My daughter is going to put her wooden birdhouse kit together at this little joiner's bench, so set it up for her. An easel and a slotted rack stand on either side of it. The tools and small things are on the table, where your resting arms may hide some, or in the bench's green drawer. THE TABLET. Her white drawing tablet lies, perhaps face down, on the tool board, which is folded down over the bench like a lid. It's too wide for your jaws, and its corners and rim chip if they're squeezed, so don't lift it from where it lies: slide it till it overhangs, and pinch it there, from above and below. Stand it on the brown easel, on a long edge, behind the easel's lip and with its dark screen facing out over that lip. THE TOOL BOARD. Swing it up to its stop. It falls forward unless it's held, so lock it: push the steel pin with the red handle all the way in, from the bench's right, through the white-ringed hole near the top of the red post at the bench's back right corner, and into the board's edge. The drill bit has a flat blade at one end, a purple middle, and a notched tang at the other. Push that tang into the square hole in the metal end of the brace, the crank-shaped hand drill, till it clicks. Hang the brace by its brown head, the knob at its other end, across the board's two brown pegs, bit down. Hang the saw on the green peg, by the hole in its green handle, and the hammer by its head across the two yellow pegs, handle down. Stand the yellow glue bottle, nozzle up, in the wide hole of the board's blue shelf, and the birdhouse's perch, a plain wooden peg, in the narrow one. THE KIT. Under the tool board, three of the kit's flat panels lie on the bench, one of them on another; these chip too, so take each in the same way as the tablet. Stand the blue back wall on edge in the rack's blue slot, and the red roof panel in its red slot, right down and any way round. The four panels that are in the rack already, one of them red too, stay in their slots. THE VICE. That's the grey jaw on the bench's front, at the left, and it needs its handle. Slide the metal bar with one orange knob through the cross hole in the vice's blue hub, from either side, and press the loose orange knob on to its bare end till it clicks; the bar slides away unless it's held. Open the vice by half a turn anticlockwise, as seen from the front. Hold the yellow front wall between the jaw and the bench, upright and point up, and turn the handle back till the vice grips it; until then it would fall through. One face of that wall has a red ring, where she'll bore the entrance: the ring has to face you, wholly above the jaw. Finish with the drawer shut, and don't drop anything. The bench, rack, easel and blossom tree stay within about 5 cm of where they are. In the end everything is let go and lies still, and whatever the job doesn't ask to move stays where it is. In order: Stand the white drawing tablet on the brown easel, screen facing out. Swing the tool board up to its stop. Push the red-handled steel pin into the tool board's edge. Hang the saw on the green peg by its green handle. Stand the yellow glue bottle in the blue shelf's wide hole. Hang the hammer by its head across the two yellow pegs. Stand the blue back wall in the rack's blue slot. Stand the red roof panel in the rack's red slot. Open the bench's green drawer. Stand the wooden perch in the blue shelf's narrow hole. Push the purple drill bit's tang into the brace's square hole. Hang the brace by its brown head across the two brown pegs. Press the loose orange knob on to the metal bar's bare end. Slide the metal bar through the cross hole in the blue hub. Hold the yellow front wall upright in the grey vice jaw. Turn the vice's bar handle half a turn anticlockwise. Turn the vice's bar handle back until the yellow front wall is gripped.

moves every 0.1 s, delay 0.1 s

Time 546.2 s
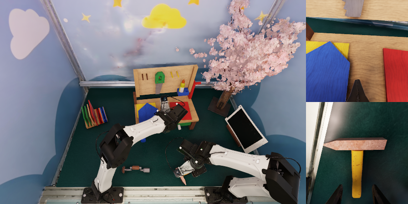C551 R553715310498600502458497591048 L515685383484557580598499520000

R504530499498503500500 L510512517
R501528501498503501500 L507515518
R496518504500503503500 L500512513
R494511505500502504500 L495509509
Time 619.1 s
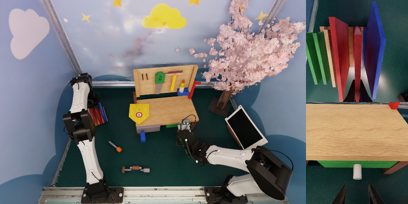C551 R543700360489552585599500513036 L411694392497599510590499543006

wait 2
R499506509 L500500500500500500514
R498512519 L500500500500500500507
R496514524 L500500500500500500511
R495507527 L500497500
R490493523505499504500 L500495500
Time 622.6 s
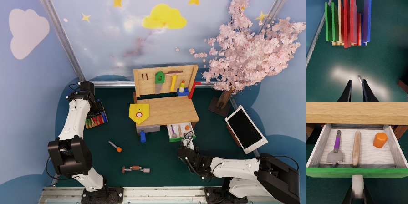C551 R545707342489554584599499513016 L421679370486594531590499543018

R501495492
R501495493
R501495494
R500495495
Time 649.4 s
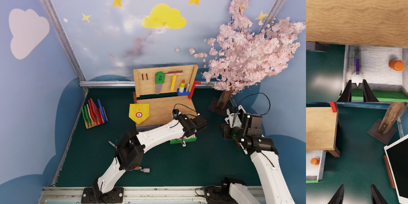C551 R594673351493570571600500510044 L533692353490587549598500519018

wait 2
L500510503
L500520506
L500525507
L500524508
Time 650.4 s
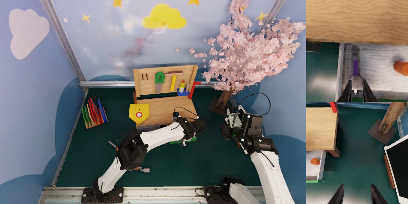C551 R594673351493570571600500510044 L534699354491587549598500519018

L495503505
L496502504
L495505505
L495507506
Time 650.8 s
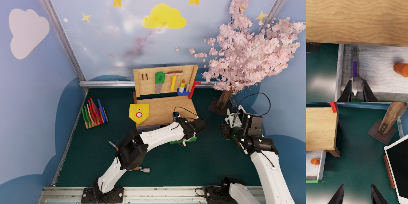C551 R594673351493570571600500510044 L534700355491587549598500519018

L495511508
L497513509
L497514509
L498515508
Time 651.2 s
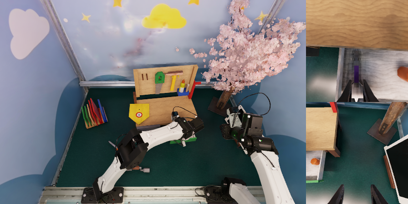C551 R594673351493570571600500510044 L533702357490586549598500519018

L498512506
L499509504
L499506502
L499505502
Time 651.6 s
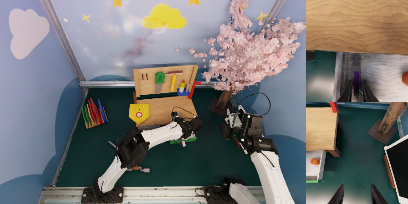C551 R594673351493570571600500510044 L533704358491586550598500519018

L498504501
L498504501
L498504501499500500482
L499504500499500500482
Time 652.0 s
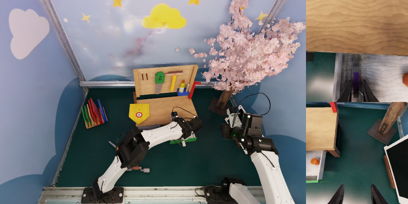C551 R594673351493570571600500510044 L532705358490586549598500519007

L500503499499500500494
L499503499499500500494
L499503499498500500494
L499502499
L499500499493501499494
L499498498489501499494
L500493498483501497494
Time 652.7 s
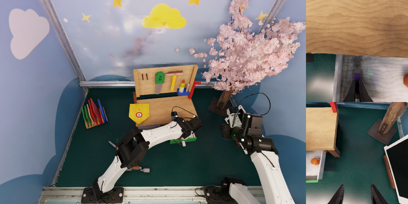C551 R594673351493570571600500510044 L532704359492588547598499519007

L501491496479501498494
L500487492481501499494
L499483487485501500494
L497478481492502501494
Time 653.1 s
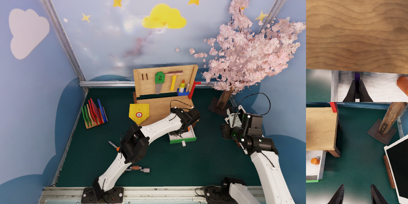C551 R594673351493570571600500510044 L533703360495595531598499520007

L499473481499502502494
L499468485505502502494
L501461489509501500494
L503462493510501499494
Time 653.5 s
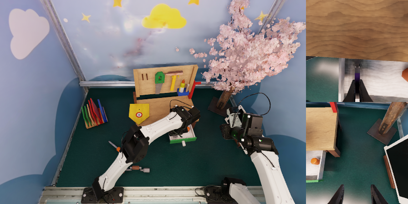C551 R594673351493570571600500510044 L532701356491596527598504518007

L502462497510500498494
L500463500509499497494
L500464501508498496494
L501465500508499496494
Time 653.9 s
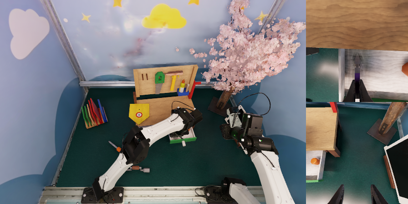C551 R594673351493570571600500510044 L532701355490595528598505517007

L501465500508499496494
L502469500507499496494
L501479500504499497494
L500493500
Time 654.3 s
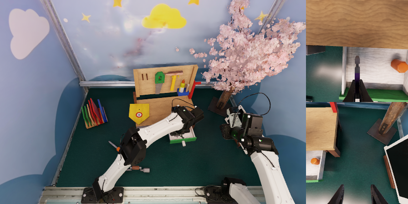C551 R594673351493570571600500510044 L533691355494593535598499518007

L498505500
L499508500
L500507500
L500507500
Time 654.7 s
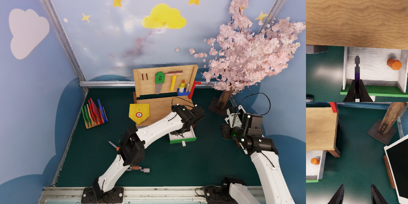C551 R594673351493570571600500510044 L533690355494593535598500519007

L500507501
L500507501
L501507500
L501507500
L501507500
L501505500
L501503500
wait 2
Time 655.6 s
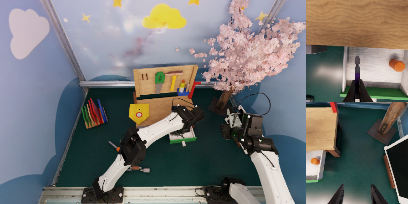C551 R594673351493570571600500510044 L533692355492594535598501519007

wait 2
L494486499503501500494
L487472499506502500494
L482462498508502500494
L474450499511503500494
L469443499513503499494
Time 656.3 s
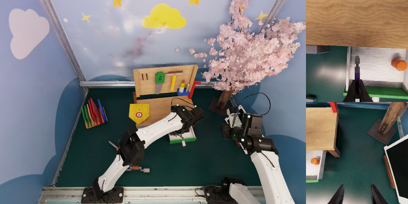C551 R594673351493570571600500510044 L530688355492592537598501518007

L466446500513503500494
R486504495498495499500 L464452501513503500494
R472508490497490498500 L463459502513503501494
R460512486496485497500 L460462504513503501494
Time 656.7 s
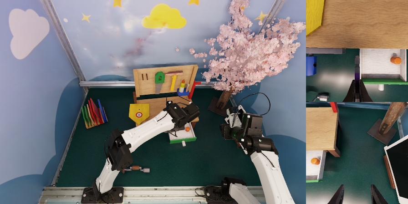C551 R591672350491570571599499514044 L520675352493589545599501514007

R471513486495490497500 L471469507511502500494
R474519484493492497500 L470469507512502499494
R473524482491491496500 L467471506512502499494
R465527479491488495500 L459471504512502500494
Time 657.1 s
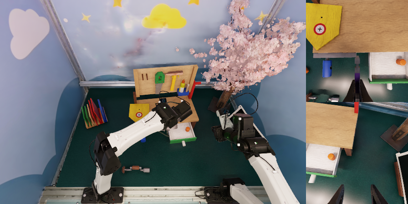C551 R579672348482571568596496529044 L511670352493586551599502511007

R463528477491488494500 L456467505514502499494
R465528478491489494500 L456468505515502498494
R467527479491489493500 L456472505514503499494
R469528480491490493500 L457476506514503499494
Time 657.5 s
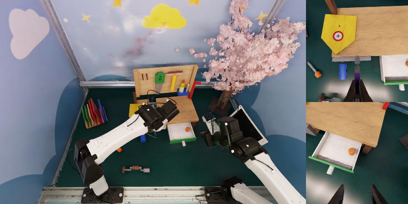C551 R564676342472574561588494547044 L497664352494581558600501510007

R468529480491489492500 L457478506514503499494
R468528480492489492500 L458480505514503499494
R468527482493489492500 L458481505514503499494
R467524483494489493500 L458483506514503499494
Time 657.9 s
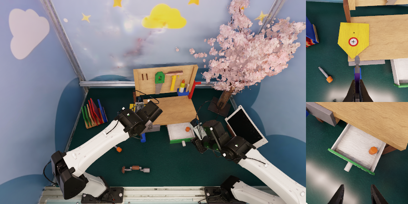C551 R551682336468580551579493561044 L483661351494576565600501508007

R466521485495489493500 L459485506513503499494
R464518485496488494500 L460487505512504499494
R462514487496488495500 L463488504512505499494
R460511488497488496500 L464489503512506499494
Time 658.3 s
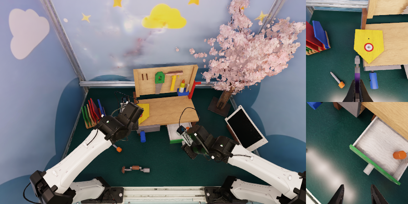C551 R539689330466585540567492574044 L467660352493571570600502509007

R460510488497487496500 L465490503512507498494
R459511486497486496500 L466491504512507498494
R460512485497486496500 L467492505512508499494
R459513483496485496500 L469493505512509499494
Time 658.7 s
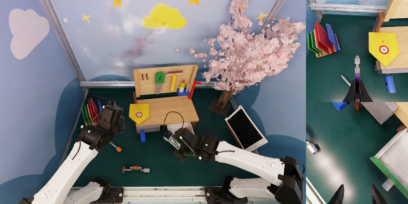C551 R526691326465588533556491582044 L452661351492567574600501510007

R459514482496483495500 L470493506513510499494
R459515481495483495500 L472493506513511500494
R459515480495482495500 L487489507513511500494
R460516479495482495500 L502486507512511500494
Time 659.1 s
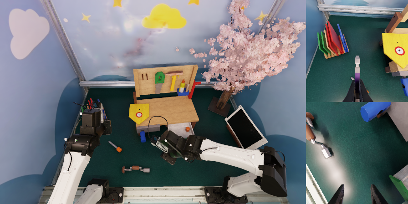C551 R512695322464590525543492590044 L437664350492565576599500510007

R461516479495481494500 L511484508511510500494
R461517478495481494500 L509484507510507500494
R462518477494481493500 L506485506509505500494
R468519476494482492500 L504486505509503500494
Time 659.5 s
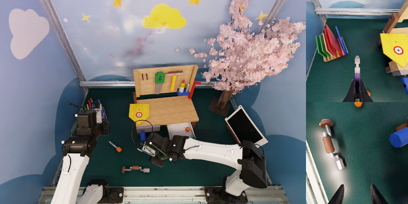C551 R497697318462591516527494596044 L439663351497563578600500504007

R481517480495486492500 L503487504508502500494
R487516481495487492500 L502491503505501500494
R491516482495488492500 L501494503
R489516483495489492500 L501498502
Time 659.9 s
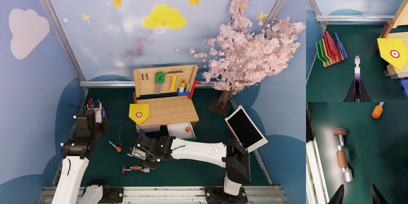C551 R488699315463592510516495599044 L440660352498558582600500502007

R492517482495490492500
R496517483495491492500
R499515485496492493500
R500514486496493493500
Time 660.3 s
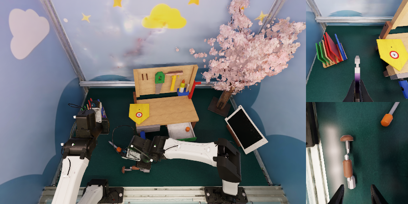C551 R484700313464593506509497600044 L440660352499557582600500501007

R500514486496493493500
R499515486496493493500
R500516486496493493500
R503515487496494493500
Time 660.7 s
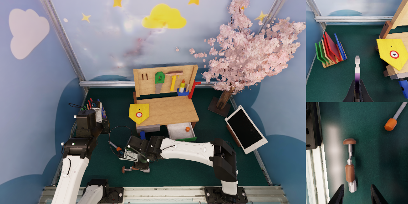C551 R481701312465593505505497600044 L440660352499558582600500501007

R506514487496495493500
R507513488497496494500
R508513489497497494500
R507513489497497494500
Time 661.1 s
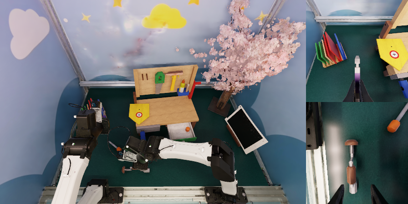C551 R480701312465594504504497600044 L440660352499558582600500501007

R508513490497497494500
R507512491497497495500
R505509494498498496500
R504505497
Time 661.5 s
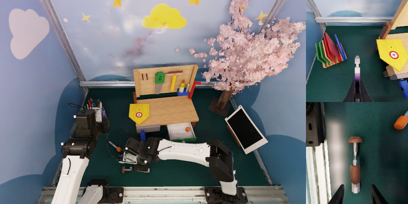C551 R482704310469595501501499600044 L440660352499557582600500501007

R503503499
R501501499
hold
hold
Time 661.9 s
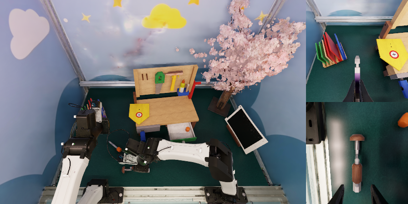C551 R482704309470595500501500600044 L440660352499558582600500501007

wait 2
R497511500
R493522499499500499500
R491527499
R491527499
R493517500
R493508500
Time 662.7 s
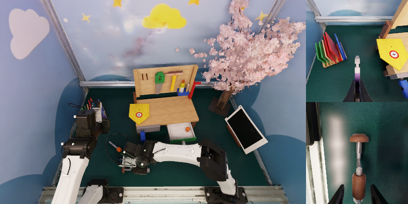C551 R481713309473596499500501600044 L440660352499558582600500501007

R494502501
R496502501
R498502501
R498502500
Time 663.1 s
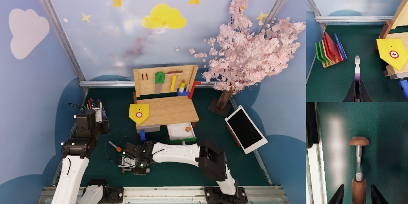C551 R479713309471596500500500600044 L440660352499558582600500501007

R499502500
R499502500
R499502500500500500460
R500502500500500500460
R500501500500500500479
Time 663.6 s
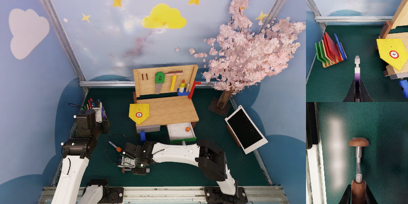C551 R479713309471596500500500600019 L440660352499558582600500501007

R500501500500500500483
R500495500500500500482
R500489500500500500482
R501477501500501502490
R503465503500502504490
R506453508500506509490
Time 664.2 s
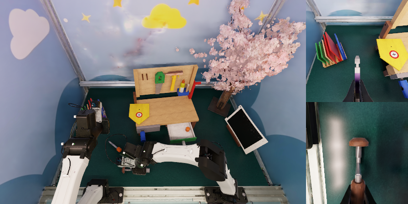C551 R480713309472596499500501600019 L440660352499558582600500501007

R508441514500509515490
R509433520501512522490
R509432526501514526490
R506436529501515528490
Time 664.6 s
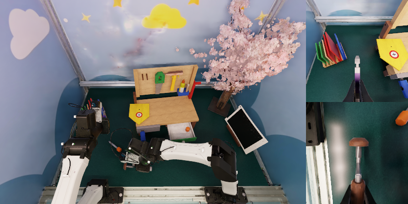C551 R485701312461592501509502600019 L440660352499558582600500501007

R503439529502514529490
R498451521502510523490
R497449523502510524490
R497446525502510525490
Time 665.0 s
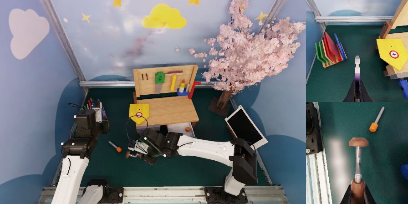C551 R487691319445583507520505598019 L440660352499558582600500501007

R500452523502509522490
R501445527503510524490
R500441528504510526490
R500447524504508523490
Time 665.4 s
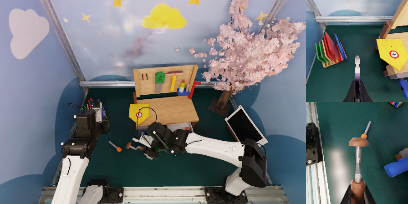C551 R489684325434574512529510595019 L440660352499558582600500501007

R501444528504509524490
R501441530504510525490
R502446527504509523490
R503442530505509524490
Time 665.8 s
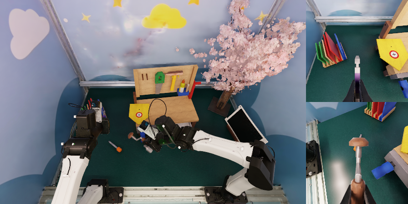C551 R491677334426564519537515592019 L440660352499558582600500501007

R503439530505509525490
R503441528505508524490
R505439531506509525490
R505437532506509525490
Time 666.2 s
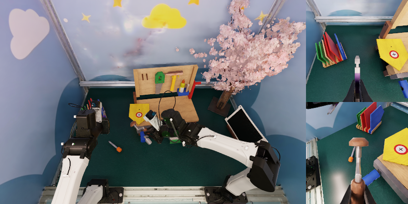C551 R492669342419552526543522588019 L440660352499558582600500501007

R506439530506509524490
R506436532507509524490 L512503502505503497494
R506434533507509525490 L524506503509505495494
R507435533507509524490 L530509504511506493494
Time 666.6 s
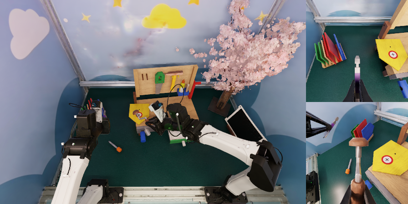C551 R494661352415540534547529583019 L444660352503556583600498498007

R507434536508510525490 L531509505512506492494
R506434538508510525490 L527505508514504491494
R505434539508509524490 L527503509515503491494
R505434541508509524490 L527501509515503491494
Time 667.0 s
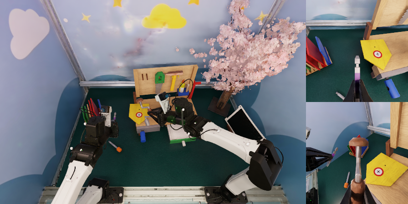C551 R496654363414527543551537578019 L455665352515547587599492487007

R506431542509509524490 L527499510516502490494
R507430541509510524490 L526499510517502490494
R506439529509507520490 L530500510518503489494
R506448516509505515490 L534500510520504487494
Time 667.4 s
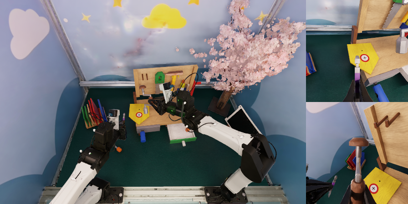C551 R497645375415514551551544574019 L466669354525536590597486478007

R505456506509503511490 L526496509517502489494
R505459504509503509490 L527495509518502488494
R505461504509502508490 L529491509520503486494
R505462504508502508490 L524493507517503488494
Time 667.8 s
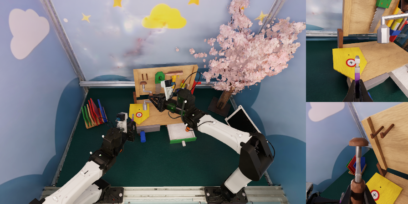C551 R497643375415511551550546574019 L478672356534522591593482469007

R505465503508502507490 L523493506517503488494
R504474502506502505490 L521484506519502487494
R504485500503501503490 L522486504518503488494
R503493499 L516484504515502489494
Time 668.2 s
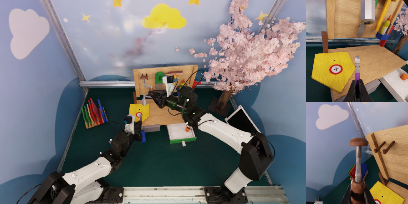C551 R497636376415502552548544576019 L487676358541511590590479461007

R503495499 L510477505514501489494
R503496499 L507476504513500490494
R503496499 L503478504509500493494
R502496499 L500478504507499495494
